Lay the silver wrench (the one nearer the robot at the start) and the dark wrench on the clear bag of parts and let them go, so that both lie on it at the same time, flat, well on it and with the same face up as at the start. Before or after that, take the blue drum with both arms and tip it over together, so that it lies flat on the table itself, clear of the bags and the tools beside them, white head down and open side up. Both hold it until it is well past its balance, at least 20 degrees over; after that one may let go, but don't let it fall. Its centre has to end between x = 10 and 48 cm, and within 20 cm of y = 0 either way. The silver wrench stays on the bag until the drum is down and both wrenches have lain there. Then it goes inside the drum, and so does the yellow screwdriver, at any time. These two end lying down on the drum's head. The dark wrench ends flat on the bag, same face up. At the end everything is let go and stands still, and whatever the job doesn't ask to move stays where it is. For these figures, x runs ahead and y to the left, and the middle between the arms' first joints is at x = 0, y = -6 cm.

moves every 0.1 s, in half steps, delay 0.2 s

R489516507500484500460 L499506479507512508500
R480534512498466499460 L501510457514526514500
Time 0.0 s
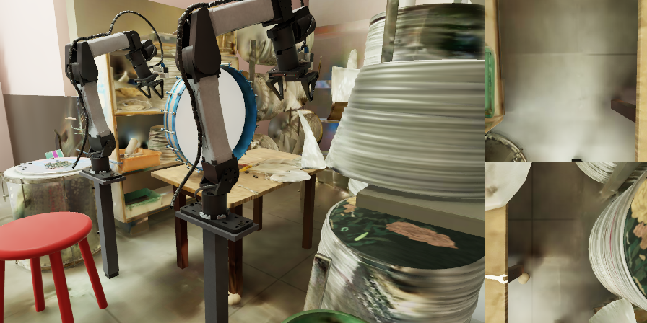C513 R537507472528590533575500434085 L407507589530590532573500431093

R472546519498452499460 L499514438521536522500
R469540526503444497477 L497510433525540523500
R468532530507440495486 L491510441528540526500
R468532530508440493500 L489514450528538526500
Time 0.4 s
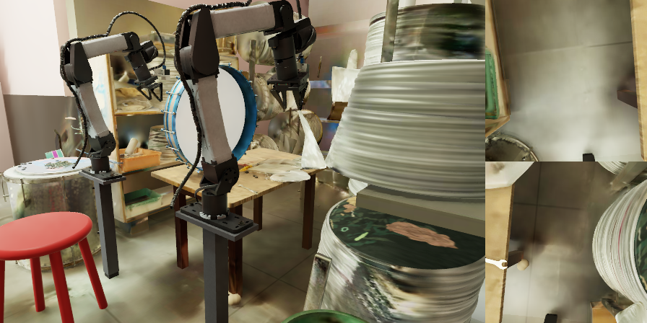C513 R533515473520592533585501447035 L408509580529590533561509421093

R465534531508438493500 L484520456529538528500
R464534532508436493500 L482522462530538527500
R462534534509434495500 L479522465530538527500
R461536535508434496500 L479522465530538527500
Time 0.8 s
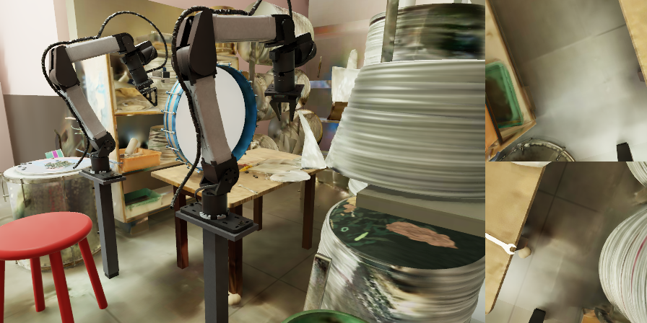C513 R528524475509592538597501475032 L406513569526588538538527411093

R459538534508436496500 L481522469530538527500
R459540534507436498500 L480524476533538526500
R461544533506436499500 L480526481533538526500
R462546531504436501500 L480524484534538525500
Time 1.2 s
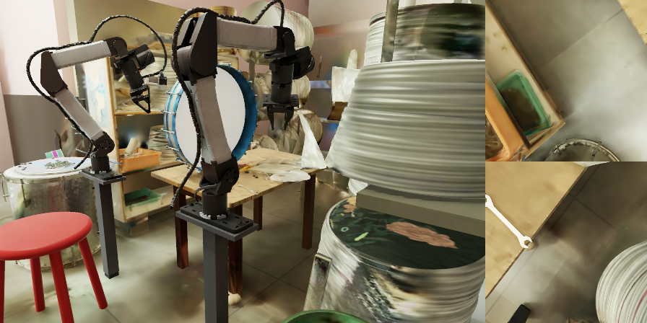C513 R524530478500592540600500500032 L404517563526587543516540410093

R460548530504436501500 L483524486532538524500
R459548528504436501500 L484522487534538522500
R457546527503436503500 L486522489534538522500
R459546526505438504500 L489522488534538522500
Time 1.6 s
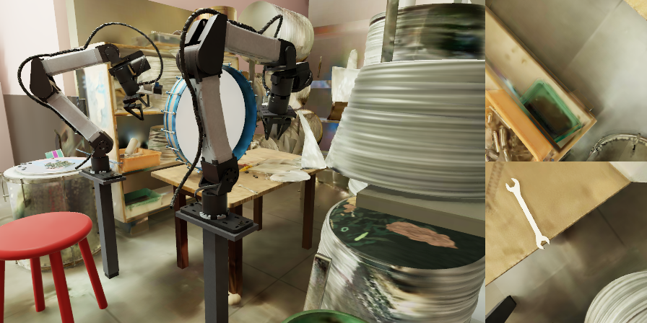C513 R520538481488592537596500529032 L402522559528583549491553416093

R460548524505440504500 L493522492533538519500
R461548523503442505500 L496520492533538516500
R463560527503456505500 L497514495530532514500
R465570531503472505500 L499510494527528511500
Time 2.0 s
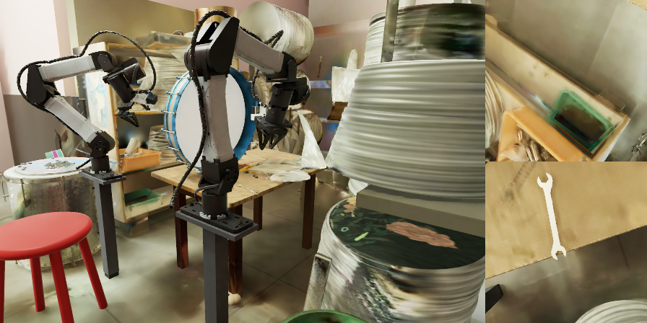C513 R516547485478592531582500557032 L401527555533578554465563431093

R466580532503486505500 L500506497525524510500
R476558530505492504500 L499504502521518506500
R488530524506498502500 L503504493522524505500
R493506518506500502500 L510504485523532506500
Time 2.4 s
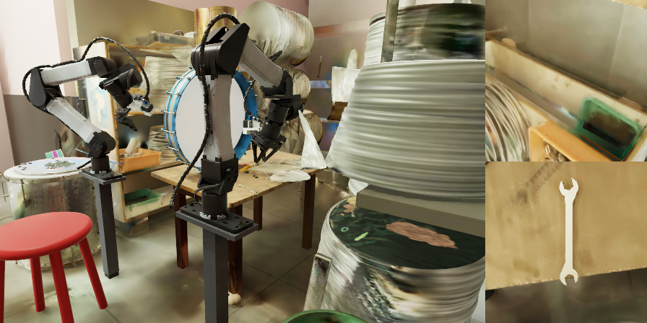C513 R512559488474592529576501565032 L402530553538574555453567443093

R492498509503502505500 L517506470525540507500
R486500504501500508500 L519506467525542507500
R484500500501500508500 L519508461524542509500
R483500499498500509500 L517512460526540513500
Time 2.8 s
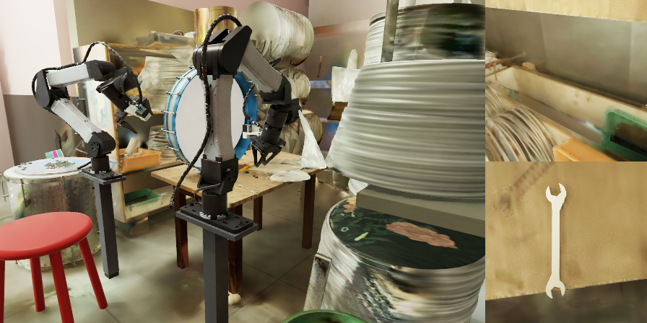C513 R513559490477592531576497565032 L405531547548571552441569459093

R483500499498500509500 L514514457529538516500
R481500498498500509500 L511518458529536518500
R481500498498500509500 L504520460532534518500
R481500498498500509500 L500520462533532516500
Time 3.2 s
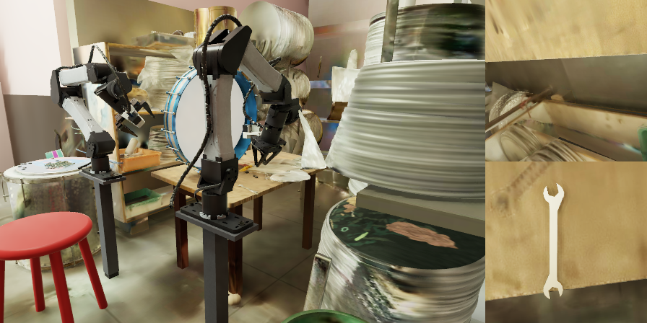C513 R514559490477592532576497565032 L410534536556570545427567486093

R481500498498500509500 L496522463536530516500
R481500498498500509500 L494520467537530517500
R483500496498500509500 L493518471540528514500
R485500496498500509500 L491516472541528513500
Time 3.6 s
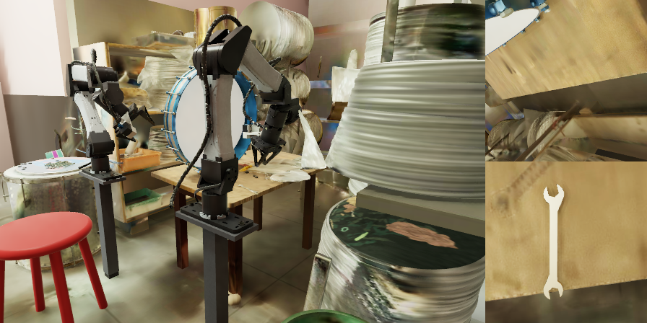C513 R513559490476592532576497565032 L410538526558569543420559512093

R488500496498500506500 L490514477545526511500
R493500497 L490512481546526509500
R493500497 L492510488549524506500
R493502497 L495506491553522504500
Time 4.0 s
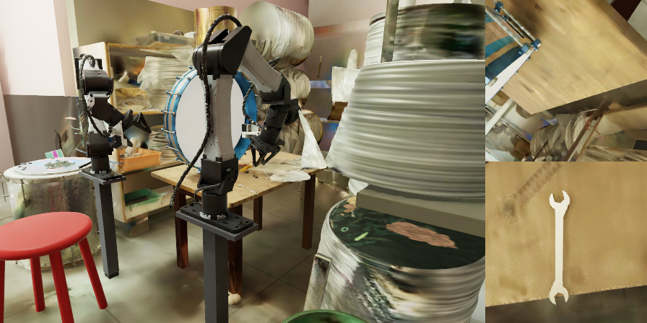C513 R512559490475591532576499565032 L409542519559566546420549533093

R493500497 L505498494556520504500
R493502497 L516492493559518504500
R495500496 L528480484556520507500
R495500496 L538468472554526510500
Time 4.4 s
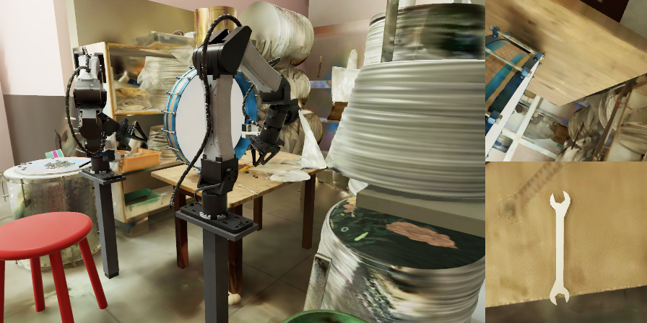C513 R512559490475591532576499565032 L410546515562556555422533553093

R495500496 L553458463551528516500
R495500496 L558456467552526519500
R494500498 L550460479546520517500
R495500496 L544464490540516517500
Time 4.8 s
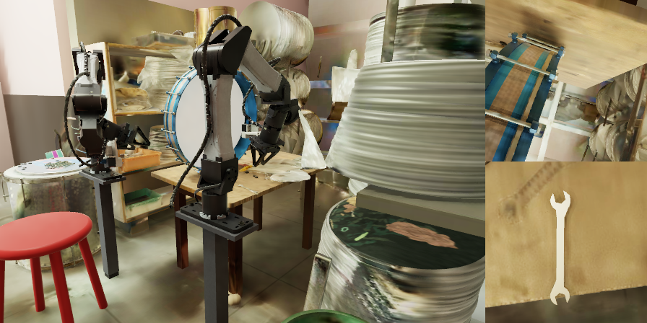C513 R512559490474591531576499565032 L416544509564551558426519565093

L541466500534512515500
L540468504531508512500
L536472503528508513500
L530474504527508511500
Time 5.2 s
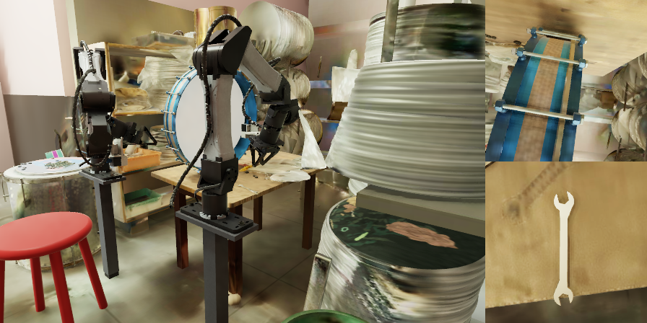C513 R511559490474591531576500565032 L423541506563548561428506570093

L526476506524506509500
L523476506522506508500
L522478505521506506500
L522478505521504506500
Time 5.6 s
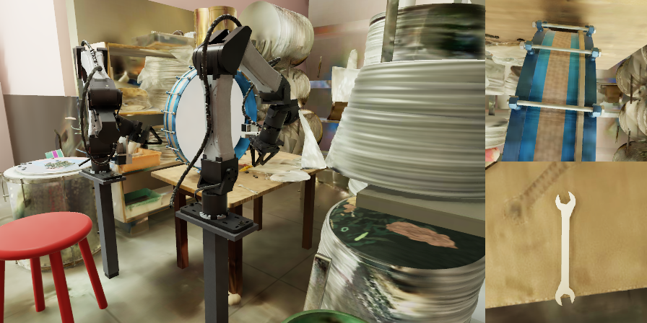C513 R511559490473591531576500565032 L426539506562548562430499571093

L519478505518504507500
L515480507516504505500
L508482509515504504500
L505484509516502503500
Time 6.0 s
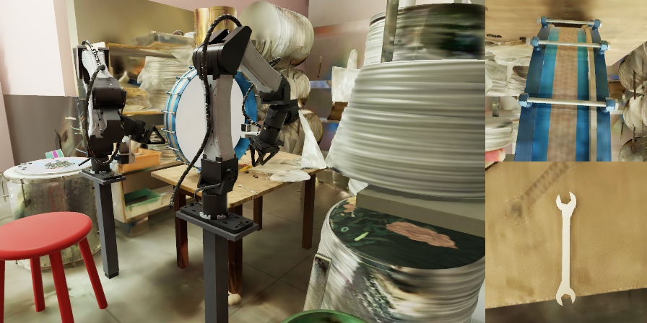C513 R511559489473591531576500565032 L429539505562547563430497572093

L504484511514502501500
L504484511514502501500
L504482511514502501500
L504484511514502501500
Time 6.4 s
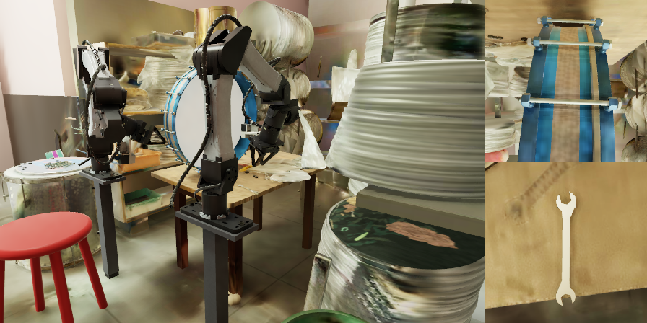C513 R511559489473591531576500565032 L429539505562547563431496572093

L504484511513502503500
L504484511513502503500
L504484511512502502500
L504484511512500502500
L504484511512500502500
L503484513512500502500
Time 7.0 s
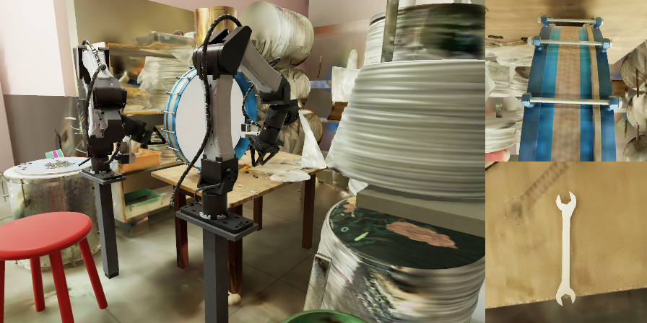C513 R511559489473591531576500565032 L429539505562547563431495572093

L503484513512500502500
L503484513513500500500
L503484513513500500500
L503484513512500502500
L503484513512500502500
L503484513512500502500
L503484513512500502500
L503484513512500502500
L503484513512500502500
L501484511512502502500
L501488508512502502500
L499492507509502502500
L499496504506502502500
L499496504
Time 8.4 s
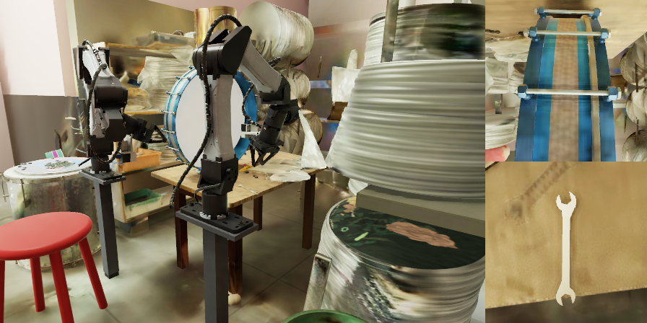C513 R511559489473591531576500565032 L429537506562545564431493572093

L500498503
R490526512 L513502516
R481552523 L527506527
R472574534 L539510534
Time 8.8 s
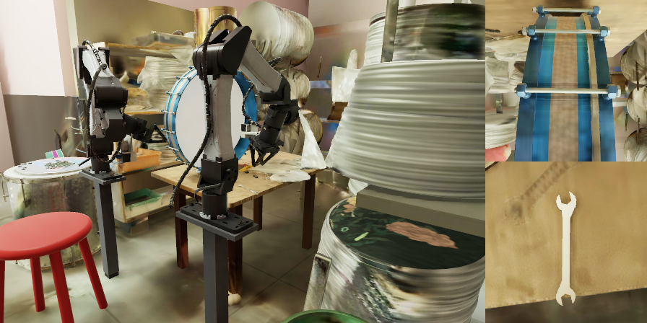C513 R511560490473591531576500565032 L430537506562545564431492572093

R476580539 L534510531
R487570541507506495500 L527508517
R496560540508508493500 L521506509
R505538535506506492500 L515506504
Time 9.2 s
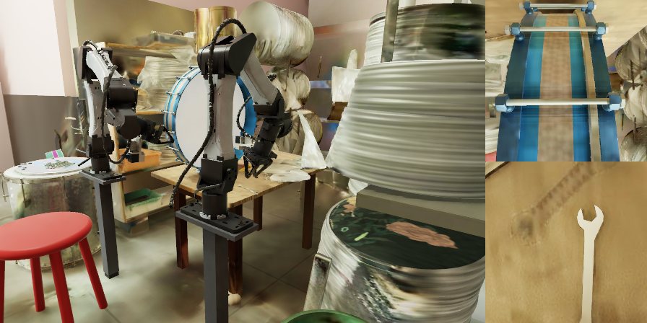C513 R504574492470591527575505566032 L435539512560545566430490571093

R510532529506506492500 L512506507
R512530520505504491500 L512504507
R508532512503504493500 L512504510
R507530508501502493500 L511504509
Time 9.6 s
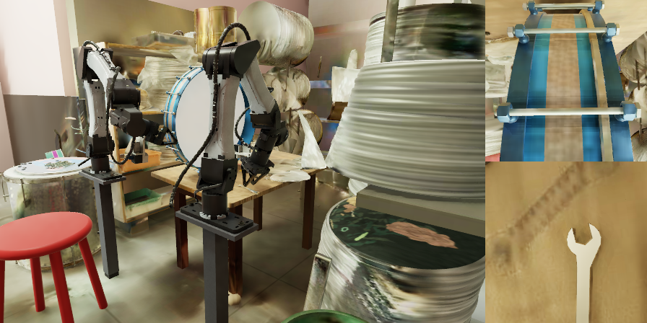C513 R504579495471591529576503565032 L437540513561545565431490572093

R508524509502502491500 L508504509
R508516509502502491500 L508504509
R508510506501502493500 L510504510
R506510502498502493500 L513504513
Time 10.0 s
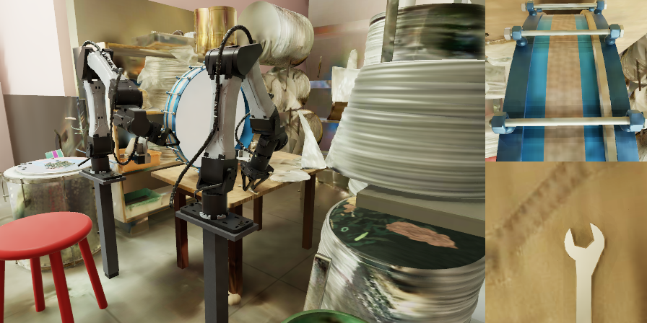C513 R504582495471591530576503565032 L438541515561545565431489572093

R506510499498502493500 L514504511
R506510499498500493500 L509502508
R506510499498500493500 L506500502
R506510499498500493500
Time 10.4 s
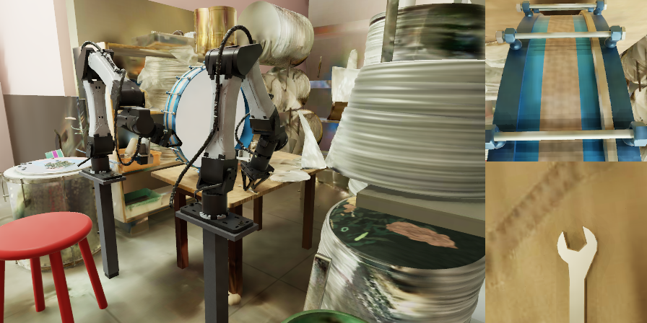C513 R504582496471591530576503564032 L440541516561545565431489572093

R506510499498500493500
R506510499498500493500
R506510499497500495500
R504510498497500495500
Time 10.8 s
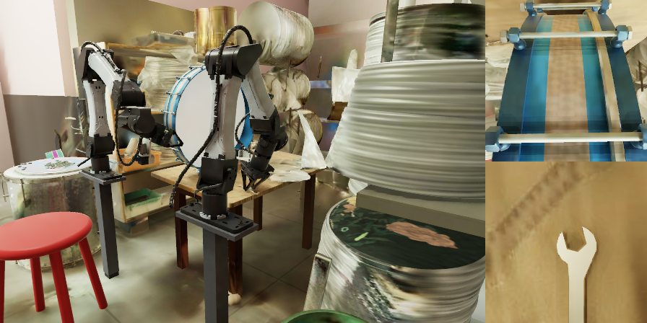C513 R504582496471591530576502564032 L441541516562545565432490572093

R504510498497500495500
R504510498497500495500
R504510498497502495500
R504510498497500495500
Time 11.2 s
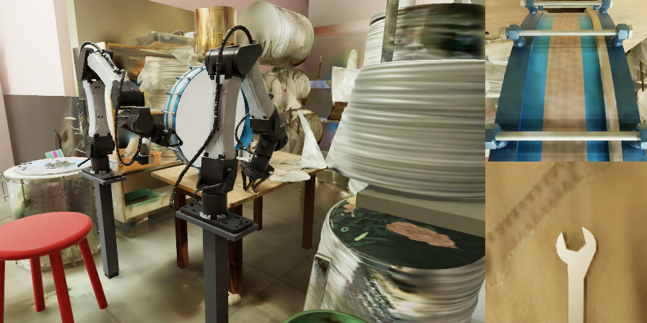C513 R504582496472591530576502564032 L441541516562545564432491573093

R504510498497502495467 L500500500500498500460
R504510498497502495467 L500500500500498500460
R499510494495502496486 L500500500500498500460
R499510492494500498487 L499500502502498501460
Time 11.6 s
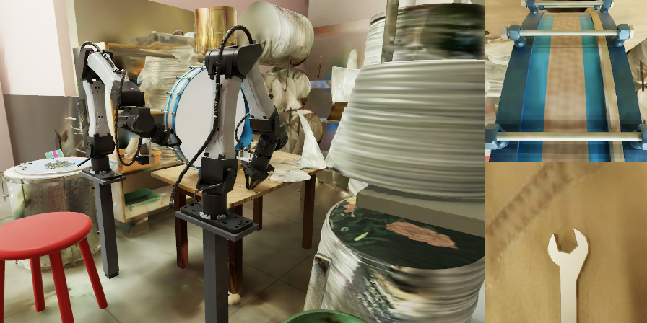C513 R505582497473591532577500564013 L441541516563545564432491573070

R499510492494500498487 L499500502502498501460
R498510490494500498487 L499500502502498501460
R499508492
R499510492
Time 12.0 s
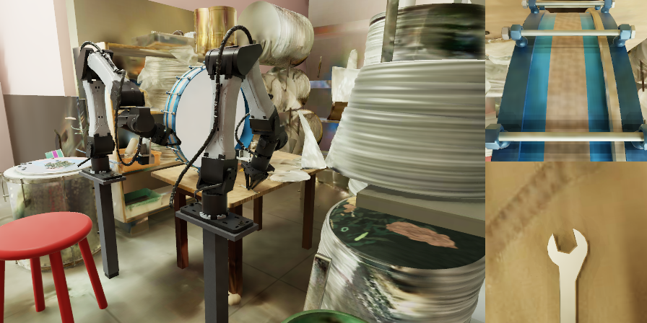C513 R505582497473591532577500564013 L441541516563545564432491573071

R503480493494510498490
R509450492496520499490
R517422495496528499490
R516424503500522497490
R528414520504530498490
R531416525502538501490
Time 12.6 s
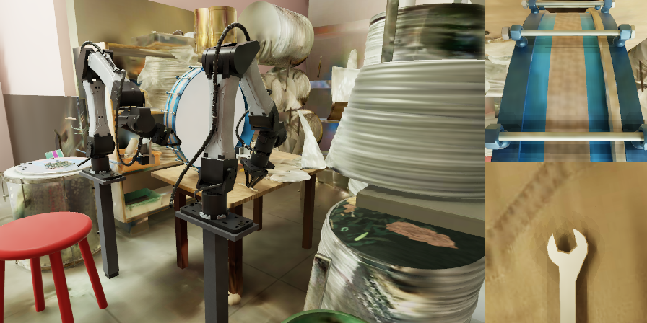C513 R506576496476592531582502558013 L441541516562545564431491572071

R528428523502536501490
R529436531503542500490
R529450534503548500490
R533458548504554501490
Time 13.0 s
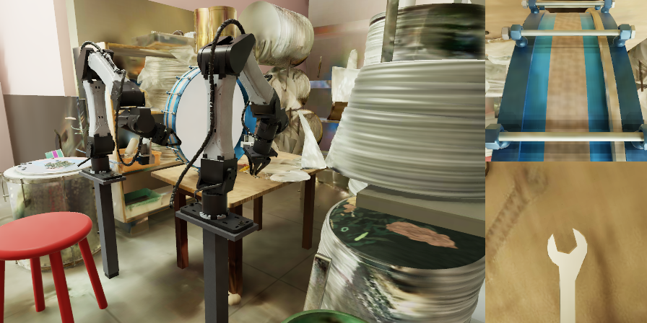C513 R509568499480592534589503545013 L441541516562545564431491572071

R538462561506556499490
R542468572508558499490 L499500502500502500490
R545476578510560498490
R548478577510562498490
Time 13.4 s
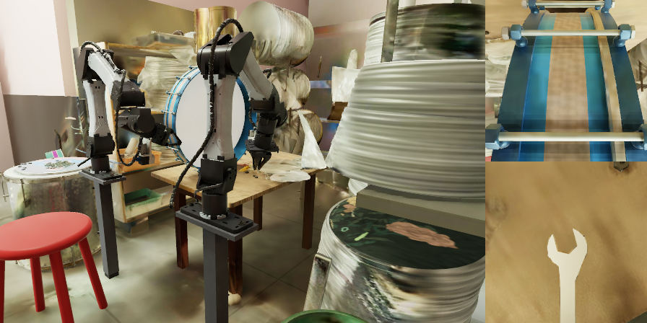C513 R512565505487593535597505522013 L441541516562545564431491572071

R550474582510562498490
R553470584511562496490
R553470584512562494490
R551472580511562496490
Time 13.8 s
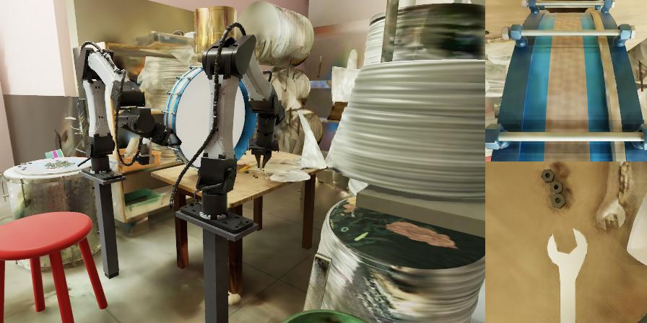C513 R517566515497593536599506491013 L441541516562545564431491572071

R551472580511562496490
R553470581511562496490
R552468578512562494490
R550470574511562496490
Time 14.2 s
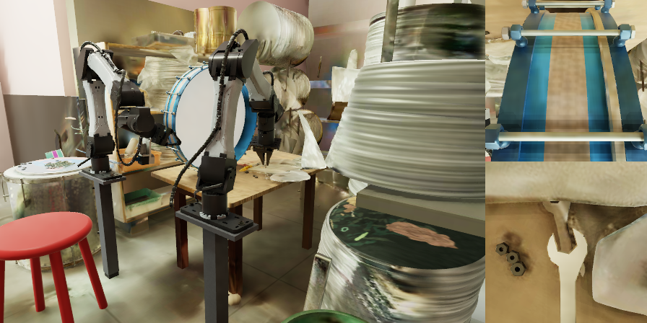C513 R522566526507593536593506465013 L441541516563545564432491573071

R547472569508564496490
R547476566507564498490
R545478562505564497490
R543484555505562497490
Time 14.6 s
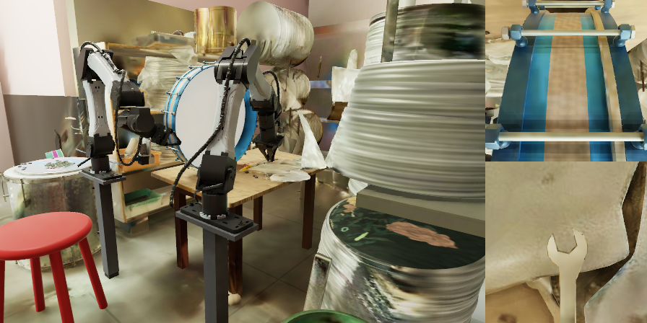C513 R527565536516593534582506443013 L441541516563545564432491573071

R541488548505562497490
R542502544505554497490
R541512541504544495490
R538516536504534495490
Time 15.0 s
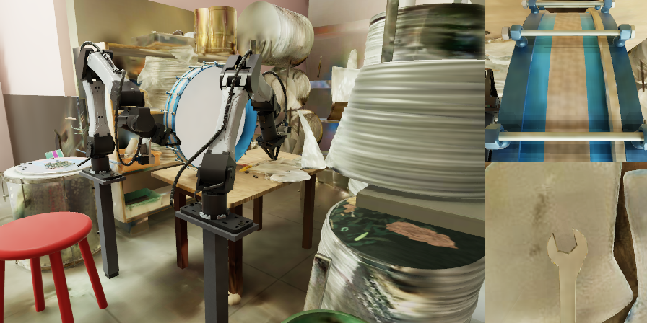C513 R532567546524593528562507422013 L441541516563545564432491573071

R533514526505526494490
R526508521506520492490
R525500520506516492490
R527496524508512491490
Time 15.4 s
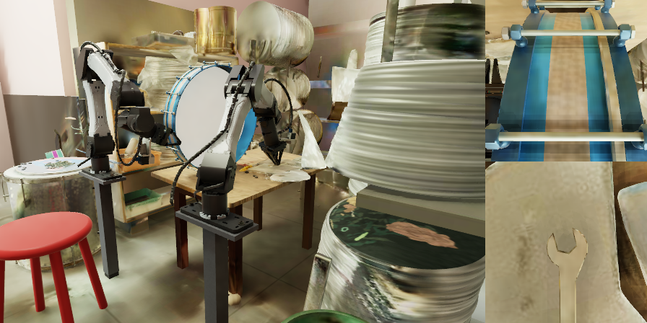C513 R534574548526594523554506416013 L441541516563545564432491573071

R525492526510510490490
R524492525509510492490
R524492525510510490490
R525496526508510491490
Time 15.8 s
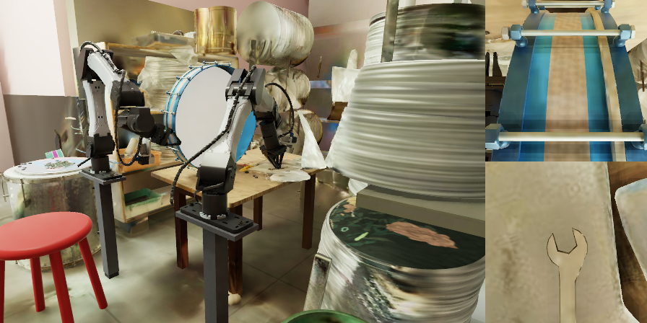C513 R535576549527594522551506414013 L441541516563545564432491573071

R522498520508508491490
R519496518506506492490
R516496513505504494490
R516496513505504494490
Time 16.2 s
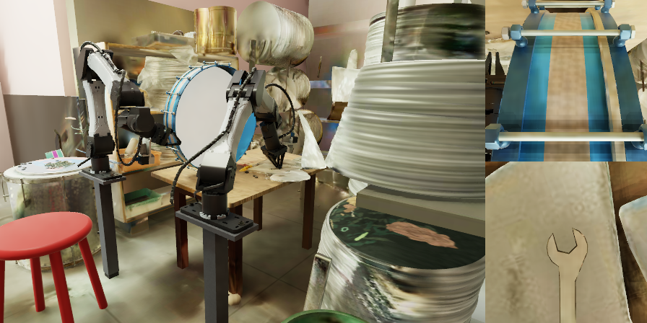C513 R537577551528593523549506413013 L441541516563545564432491573071

R516496513505504494490
R516496513505504494490
R516496513505504494490
R516496513505504494490
R514496511505504494490
R514496509504504495490
R508496506
R506496505
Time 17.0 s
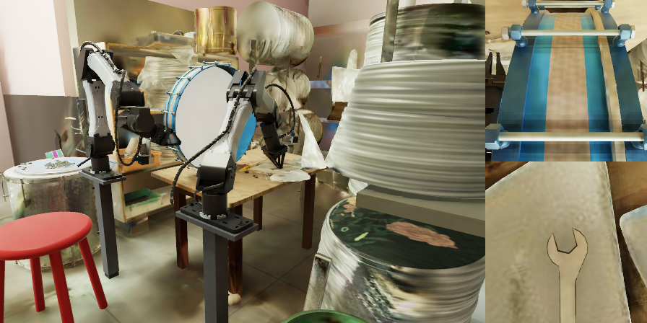C513 R538577552530592524548507413013 L441541516563545564432491573071

R507496503
R506496502
R506496502
R506496502
R506496502
R506496502
R506496502
R504496501
R503496503
R504496501
R504496501
R504496501
R504496501
R504496501
R503484500501500498522
R500470500501500498522
R497440495501500498519
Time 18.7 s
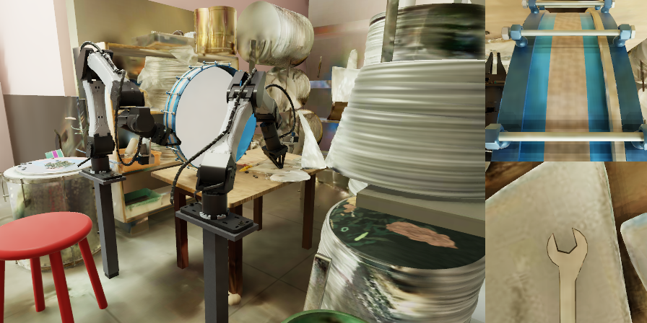C513 R538576552531592524548507412024 L441541516563545564432491573071

R491412485
R474388466497494500500
R456366446496490502500
R437380431495478503500
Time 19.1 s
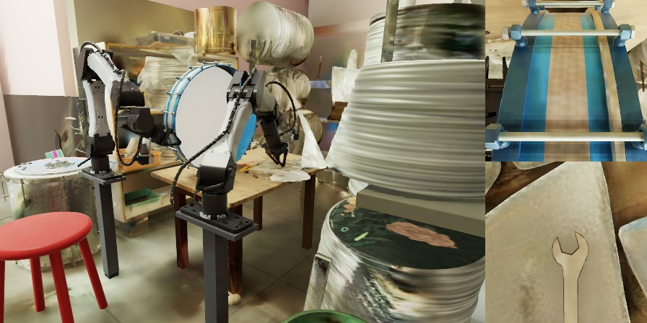C513 R538573552531592523548506412034 L441541516563545564432491573071

R424410423493470505500
R415454418488462508500
R413480419486460511500
R415484423488458511500
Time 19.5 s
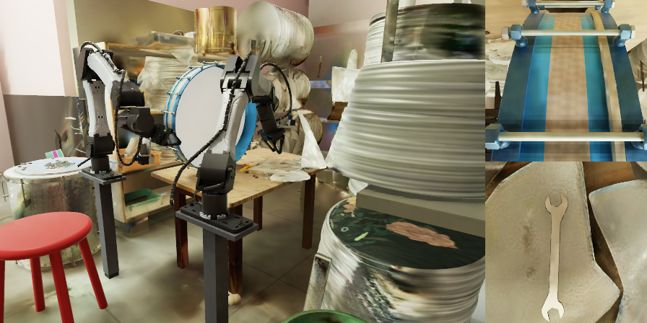C513 R531559542529593523555504416034 L441541516563545564432491573071

R416478426491458511500
R434468449498466509500
R435468453499466507500
R432474445498466509500
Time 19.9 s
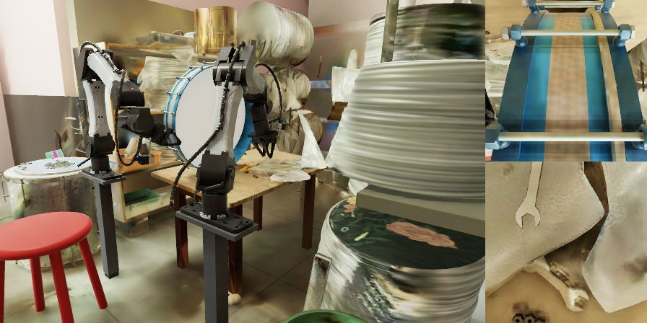C513 R520560530520596519567500426034 L441541516563545564432491573071

R421480429494462511500
R433476446495468509500
R433474446495468509500
R430480438494466511500
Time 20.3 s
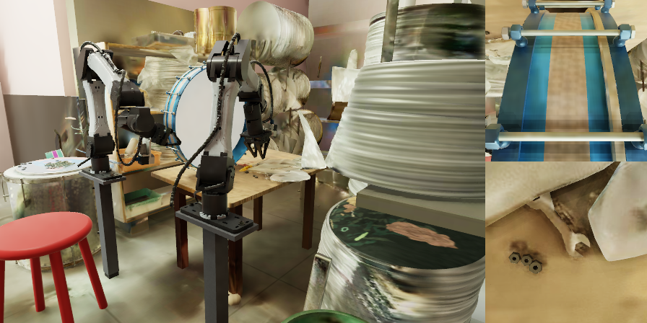C513 R512559522515597518578500437034 L441541516563545564432491573071

R419486419491462511500
R433482433494468511500
R435482434494468511500
R432486432491466511500
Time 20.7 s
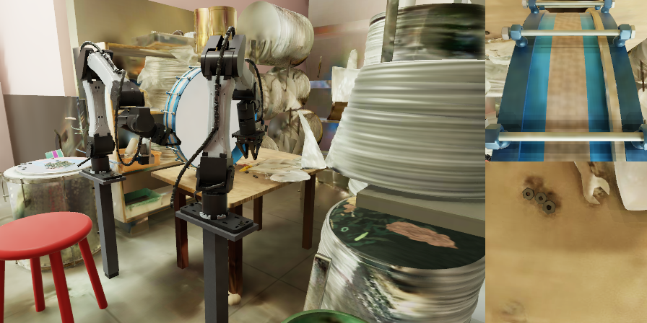C513 R503559513509598516585501448034 L441541516563545564432491573071

R422490416488462511500
R433488430491468511500
R431492433491468511500
R429502435490466512500
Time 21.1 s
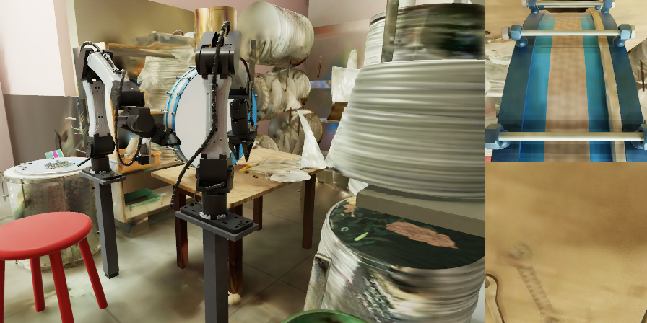C513 R496559506505599513591501459034 L441541516563545564432491573071

R426508432487466513500
R434516451491474511500
R449518474495484509500
R456522488499490507500
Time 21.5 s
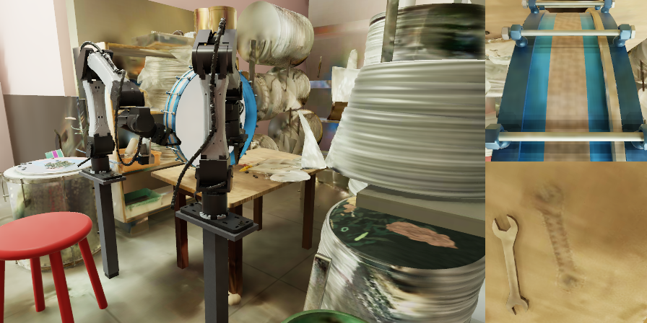C513 R487561499501600509596501472034 L441541516563545564432491573071

R464520497502494507500
R468522495499496507500
R472522493498498506500
R474518491498500506500
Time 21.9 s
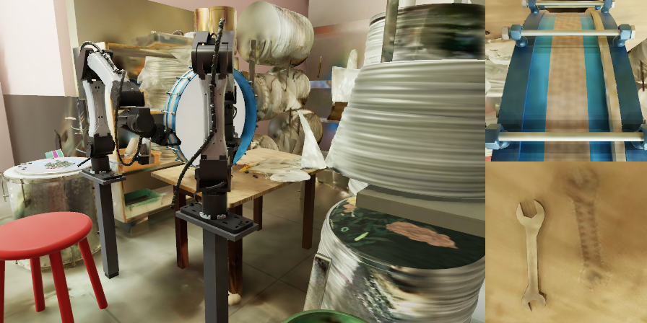C513 R483564500500600509597502476034 L441541516563545564432491573071

R475516490498500506500
R478516490498500506500
R478516490498498506500
R480512486497498507500
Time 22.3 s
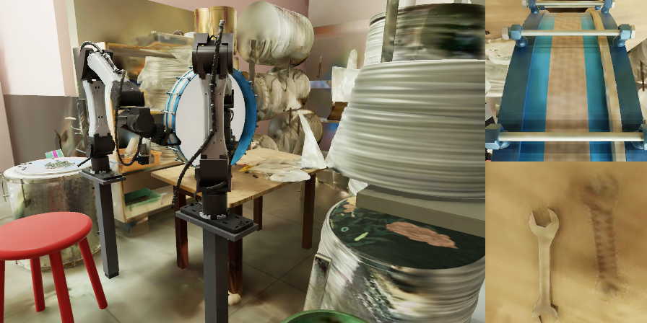C513 R481567501500600510597502475034 L441541516563545564432491573071

R483508483495498506500
R485504483496498505500
R485502480496498505500
R485502480496498505500
